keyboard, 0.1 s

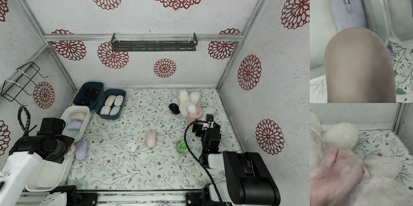R 281 673 422, 18 24 95, 98 -7 -16, 91. L -420 639 249, -26 92 29, 27 -22 94, 59. Camera 796, 0 77 64, 100 0 0

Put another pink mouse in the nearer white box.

L> a14 f7 s5 k1 q4 x14
